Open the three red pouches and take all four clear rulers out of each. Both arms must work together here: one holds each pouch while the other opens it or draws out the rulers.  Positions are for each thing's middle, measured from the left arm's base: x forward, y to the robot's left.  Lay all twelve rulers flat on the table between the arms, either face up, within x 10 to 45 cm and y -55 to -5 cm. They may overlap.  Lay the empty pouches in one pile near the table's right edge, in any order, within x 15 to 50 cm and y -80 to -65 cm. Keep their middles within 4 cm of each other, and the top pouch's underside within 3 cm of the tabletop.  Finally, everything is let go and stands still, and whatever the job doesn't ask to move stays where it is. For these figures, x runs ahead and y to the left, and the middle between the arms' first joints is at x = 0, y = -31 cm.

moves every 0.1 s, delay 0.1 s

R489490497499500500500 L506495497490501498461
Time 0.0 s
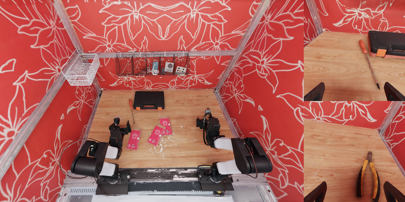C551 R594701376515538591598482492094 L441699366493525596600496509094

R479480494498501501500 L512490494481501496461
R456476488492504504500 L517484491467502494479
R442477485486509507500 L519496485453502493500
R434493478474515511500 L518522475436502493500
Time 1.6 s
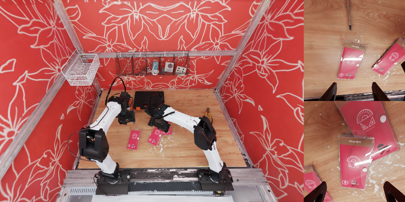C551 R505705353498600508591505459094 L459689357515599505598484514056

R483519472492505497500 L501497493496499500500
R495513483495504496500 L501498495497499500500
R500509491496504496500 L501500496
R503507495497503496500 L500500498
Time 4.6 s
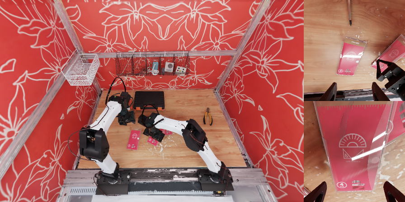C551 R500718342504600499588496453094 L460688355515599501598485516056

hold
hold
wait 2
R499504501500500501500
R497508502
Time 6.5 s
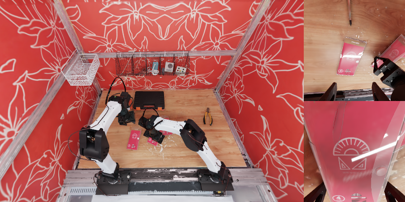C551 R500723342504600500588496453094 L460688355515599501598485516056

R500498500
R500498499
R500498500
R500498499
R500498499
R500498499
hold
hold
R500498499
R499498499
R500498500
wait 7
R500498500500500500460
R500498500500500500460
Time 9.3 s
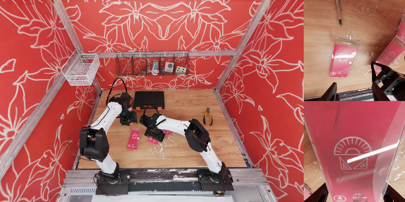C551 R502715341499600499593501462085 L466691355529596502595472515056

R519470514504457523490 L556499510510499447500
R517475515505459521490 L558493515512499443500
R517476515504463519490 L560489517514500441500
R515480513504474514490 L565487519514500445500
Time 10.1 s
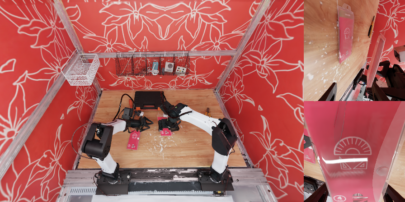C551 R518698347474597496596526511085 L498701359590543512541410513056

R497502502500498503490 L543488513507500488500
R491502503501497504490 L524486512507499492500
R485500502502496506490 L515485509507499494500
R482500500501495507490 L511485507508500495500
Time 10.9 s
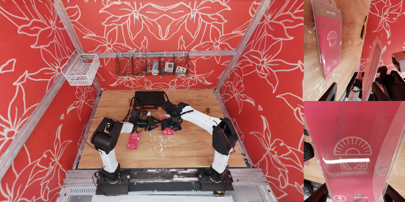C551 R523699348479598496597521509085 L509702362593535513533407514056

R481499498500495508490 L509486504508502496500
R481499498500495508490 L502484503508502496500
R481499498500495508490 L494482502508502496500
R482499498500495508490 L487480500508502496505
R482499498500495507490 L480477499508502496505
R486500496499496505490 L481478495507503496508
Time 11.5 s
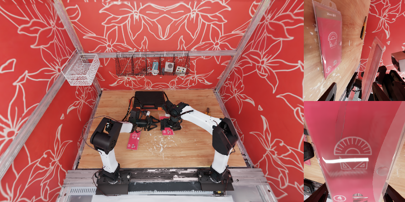C551 R521698348476597497596524511085 L507701362593534514532406513058

R493501497499498502490 L484483492506503497506
R506504505500503497490 L489493490502503498500
R514505510501505495490 L492499490
R514505509501505494490 L500502492
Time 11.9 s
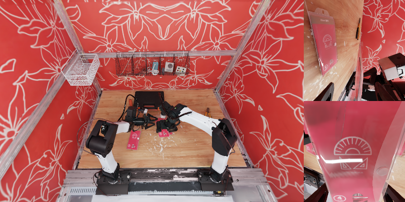C551 R514697345468594493593533518085 L503696363594531515530405508065

R512505507500504495490 L506502494
R509505503500503495490 L512504496501502499495
R506504501499502496490 L516507498501501499495
R504504500499502497490 L517509501500500500492
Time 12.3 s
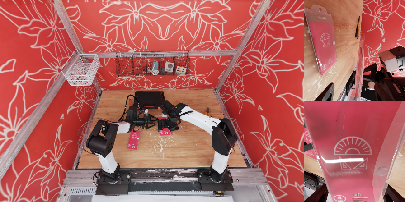C551 R517698347470595495594530516085 L506696362594530514530405507063

R502502499 L515508504501499500495
R500500500 L511504506
L509500507502498499500
L505498507502499499500
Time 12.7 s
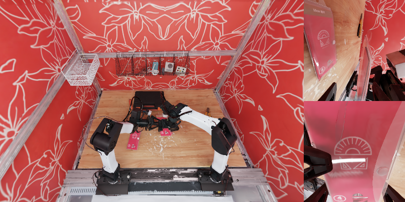C551 R517699347472596495595528514085 L511699361594531513531405508057

R498499500 L502498506
R498499501 L500499505
R498499501 L499500503
R498499500 L499501503
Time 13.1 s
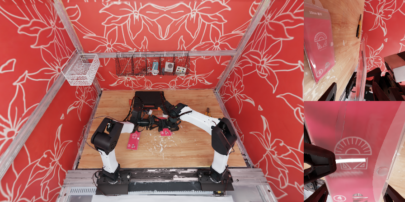C551 R518699347472596495595528514085 L512698362594531513530405508057

L499500503
hold
hold
hold
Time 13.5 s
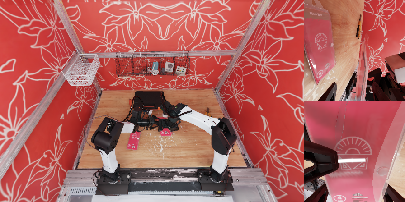C551 R517699347472596495595528514085 L512699362594531513530405507057

hold
hold
L500500500500500500460
L500501499500500500460
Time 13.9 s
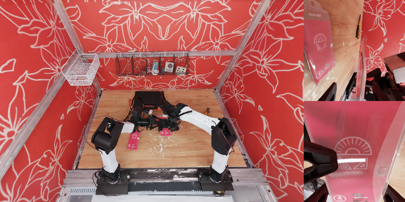C551 R517699347472596495595528514085 L512698362594530513530405507048

L500501499500500500462
L499503499499499501483
L498506498497499501493
L498506498498499501493
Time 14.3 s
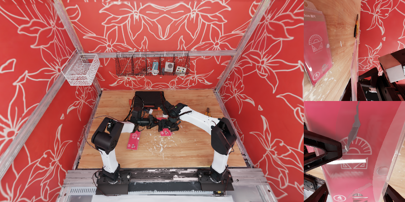C551 R517699347472596494595528513085 L513697363595528513528404504008

L498506498498499501493
R500499501501500500514 L498506498
R500499501501499500509 L498506498
R500499501501500500509 L498506498
hold
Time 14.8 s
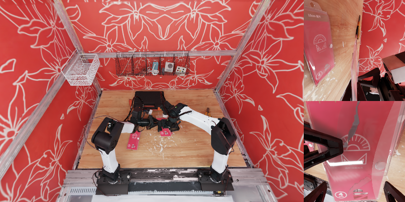C551 R517699347472596494595528513093 L512699363594531514530405507008

L501495500
L501494500
R502492501 L501494500
R504486501 L501494500
R509480504 L501494500
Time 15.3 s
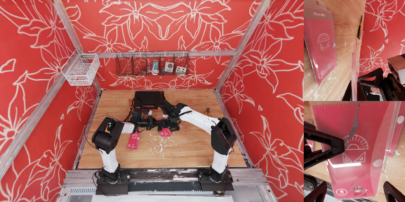C551 R517698347472596495595528514093 L512700362594531514530405508008

R515477505 L501494500
R522484510499499503490 L501494500
R525491514498499506490 L501495501
R521501512497498507475 L501496501
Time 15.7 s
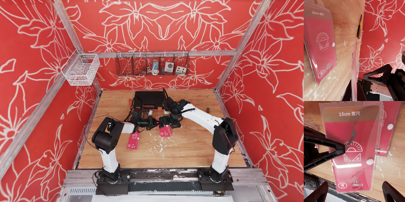C551 R521693352471596497595529512086 L512700362594531513530405508008

R514508507497497507480 L501496501
R505512498496496505476 L500497501
R499513495497496504486 L500497501
R497508496498496504493 L500497501
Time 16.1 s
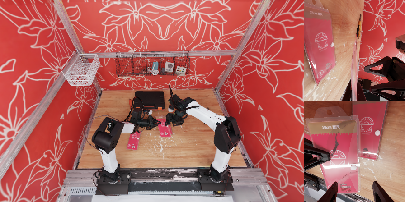C551 R526694355467594496594533511054 L512699362594530513529405507008

R498507496498497503500 L500498501
R499506496498498502500 L500498501
R500506495497498502500 L500498501
R500506495497499502500 L500498501
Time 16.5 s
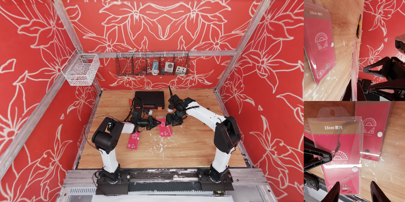C551 R525695356466594496593534513051 L512699362594530513529405507008

R500506495497499502500 L500498501
R501505496 L500498501
R500502498 L500498501
L500498501
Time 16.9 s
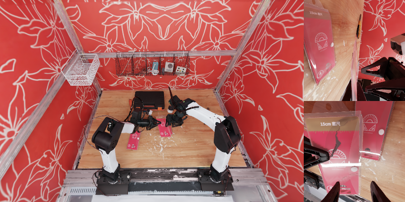C551 R526696354465593494592536513051 L512699362594530513529405507008

hold
hold
hold
hold
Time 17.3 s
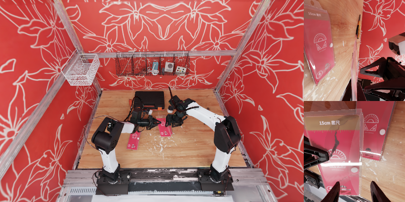C551 R525696354464593493592537513051 L512699362594530514529405506008

hold
R497510500
R494521499
R493523499
R492520501
R492514502
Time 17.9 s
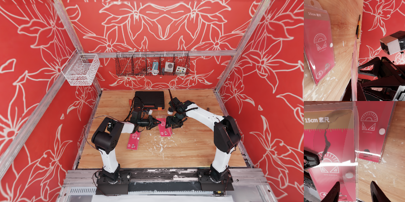C551 R526700354464593493592537513051 L512699362594530514529405506008

R493512501
R494510500
R495510499 L502500499
R495510499498500498495 L502499499
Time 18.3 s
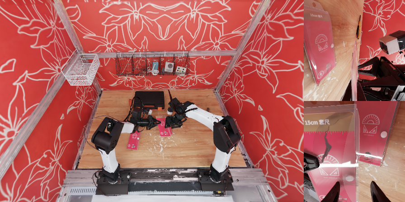C551 R525701354463593495592538514051 L511699363594530514530405506008

R495510499498500498495 L502499499
R497509499499500498490 L501499499
R499507499499500498490 L502496500
R500505499499500498490 L502494500
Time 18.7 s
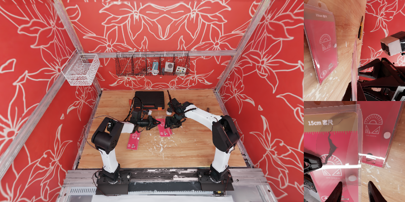C551 R523702354462592494591538513041 L511700363593532515531405508008

R502505499499500497490 L502494500
R503506499499500497490 L502494500
R505506499499500496490 L502494500
R505506498498500496490 L502494499
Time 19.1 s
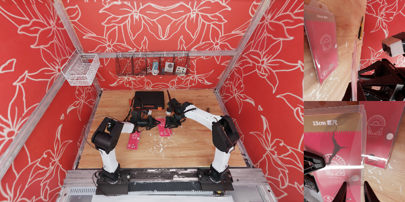C551 R523702355461592495591539514028 L511700363593532515531405508008

R504506498498500497490 L503494499
R503506497498500497490 L503494498
R502506497498500497490 L503495499
R502506497498500497495 L503495499
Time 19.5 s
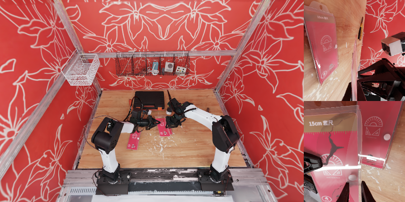C551 R523702355462592495591538513021 L511700363593532515531405508008

R502506497498499497495 L503495499
R504501497496499511495 L503495499
R506497497494499524505 L502495498
R506495495492499538500 L502496498
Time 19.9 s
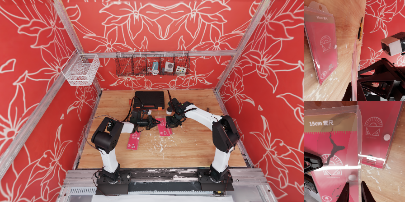C551 R523702355458591495590542513021 L511700363594532515531405508008

R506494496492498545500 L502496499
R504496497493498545500 L500498499
R503497498494497543500
R502499498497498529500
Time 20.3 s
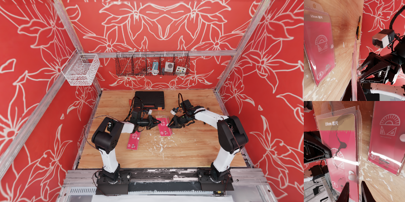C551 R526700355422562489562578507021 L512699363594529515529404507008

R500501498499497516500 L498503500
R500502499500498505500 L498504500
R500503499 L498504500
R501504499 L499504500
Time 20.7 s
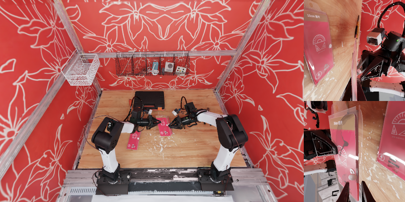C551 R526699355412546487546589504021 L512698363595528514528404506008

R501504499 L499504500499499502493
R501504499 L499504500499499502493
R501504499 L499504500498499502493
R501503499500500499514 L499504500498499502493
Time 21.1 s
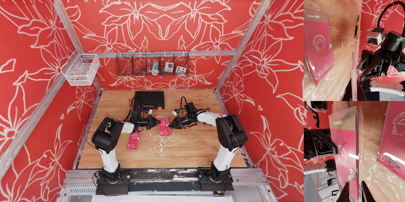C551 R526699355412546486545589505021 L512698363595529514528404506008

R501503499500500499514 L499503500
R501502499501500499510 L499504501498498502493
L496511503497496504493
R501498500 L496513503497496504493
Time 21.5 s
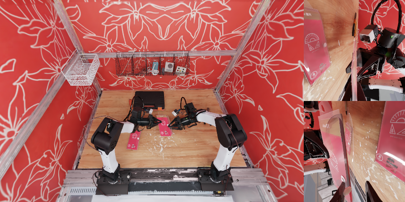C551 R526701355413546486546589504034 L513696362596527512526404503008

R501498500 L496512503497496504493
R500503500 L496512503497496503493
R499508500 L496511502497497503493
R504511502 L497509501497498502493
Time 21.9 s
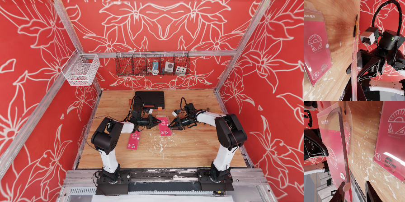C551 R527702354413547486547588505034 L512697363595528513528404504008

R509513503 L498508499498499502493
R514513504 L499506498
R518513503 L500504498
R517511502 L500502498
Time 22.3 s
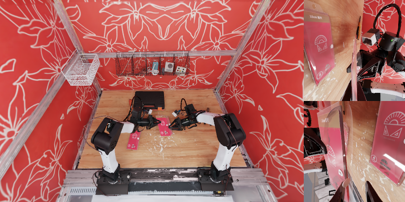C551 R528705355413547487546588508034 L512698363594531515530405506008

R513508500 L500501498
R507508499 L500501498
R503509499 L501501498
R500513499497501501500 L501501498
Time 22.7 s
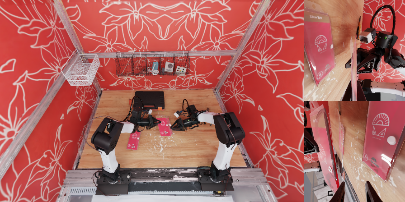C551 R531708356413547487547588508034 L512698363594531515530405506008

R498515499497501501500
R498511501
R500508503 L500497500
R502505503 L501495500
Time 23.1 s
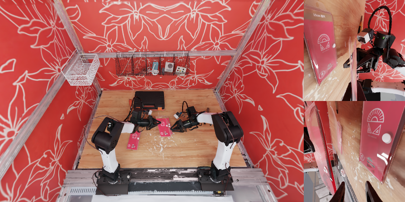C551 R531711355413546486546589507034 L511700363594532515531405507008

R504505503 L501495500
R508495503 L501495499
R511485503 L501495500
R516476502 L501495500
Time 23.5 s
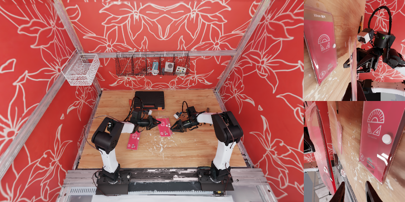C551 R532710355413546486546589507034 L511700363594532514531405507008

R520467501 L501496501
R520464495501501495516 L500498502
R519464489503500490516 L499499503
R513469480504500482529 L499499503
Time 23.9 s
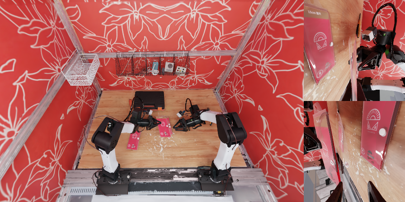C551 R537705354414549486549587506046 L512699362595530512529405506008

R508474475504500475521 L499499503
R495480471503501468529 L500499503
R484485467502502465518 L500499503
R475489472501505462515 L500500502
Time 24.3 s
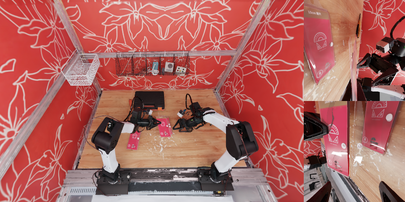C551 R536697346428569488567573515084 L512699362595530513529405506008

R471488481503508462506 L499500502
R472491490504510466500
R476496493504511471500
R488507498502512477500
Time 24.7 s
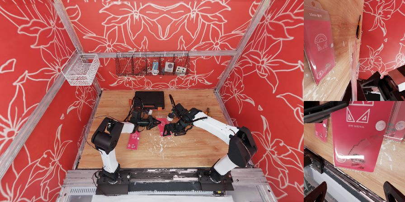C551 R522693336455589490586546523093 L512699362594530514530405506008

R495511502501511482500
R501505505501510489500
R502499507501508494500
R502495506501506497500
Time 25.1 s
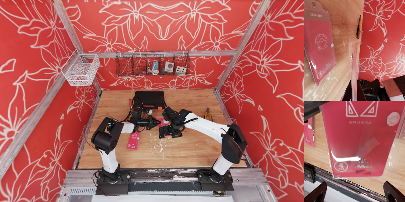C551 R519697334471595493594530518093 L512699362594531514530405507008

R499494506501504499500
R499494505501503499500
R498494504
R499496503
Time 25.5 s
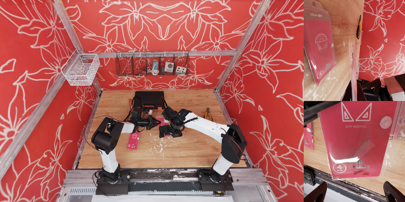C551 R520696336472596494594529515093 L512699362594531514530405507008

R500498501
hold
hold
hold
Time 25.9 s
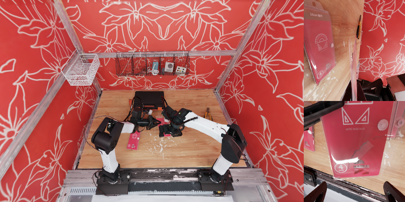C551 R520696336472596495595528514093 L512699362594531514530405507008

hold
R501500500498499502500
R504500501495497503500
R504500500495497503500
R504500500494497504500
R502499499496497503500
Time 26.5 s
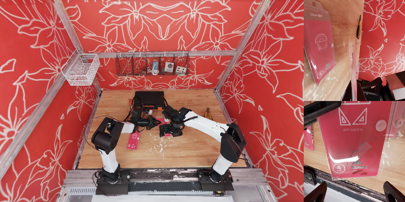C551 R520696336472596493595529514093 L512699362594531514530405507008

R501499498497497503500
R500499499498498503500
R500499499498498503500
R500499499498499502500
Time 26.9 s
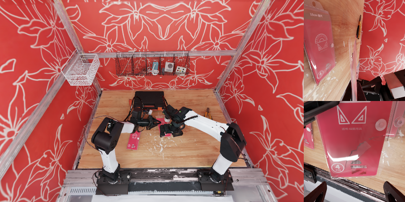C551 R521696336471595491594530515093 L512699362594531514530405507008

hold
hold
hold
hold
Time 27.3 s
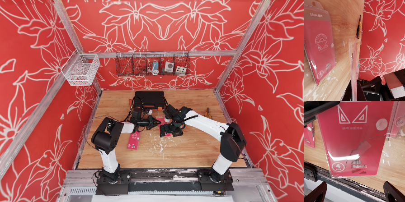C551 R521696336470595489594531515093 L512699362594531514530405507008

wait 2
R498502500501500501500
R497504500
R497506499
R497509497
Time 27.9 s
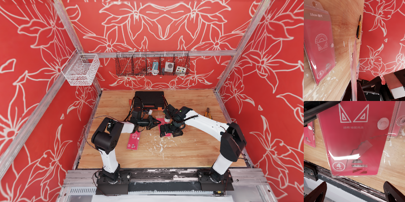C551 R521695336470595489594532515093 L512699362594531514530405507008

R498511496
R498511495
R498510496500501499500
R498508496
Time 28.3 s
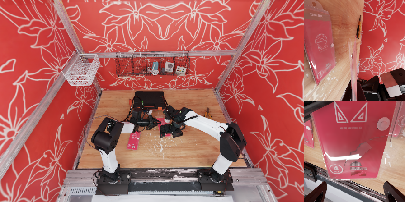C551 R521697336470595489594532515093 L512699362594531514530405507008

R498506496
R499506497
R499506497
R499506497
R499506497
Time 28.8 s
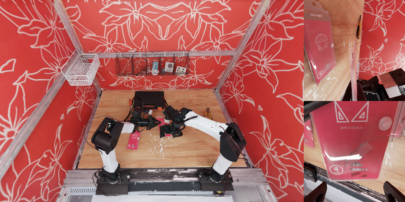C551 R520698336469595489593532515093 L512699362594531514530405506008

R500505497
R500503499
hold
hold
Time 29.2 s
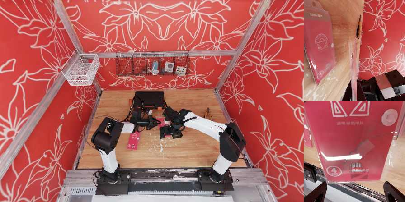C551 R520699334470595488594532515093 L512699362594531514530405506008

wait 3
R501500501
R500501503
R500501502
R500501502
R500500502
R500500502
R500500502
R500500502
R499499502
R499499501
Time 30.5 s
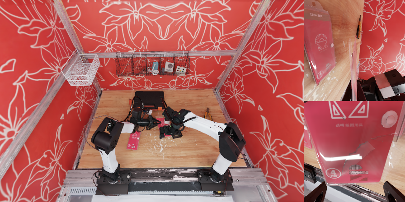C551 R520700335470595488594531514093 L512699362594531514530405506008

R499498501
R499498501
R499498501
R499498501
R499498501
R499498501
R499498501
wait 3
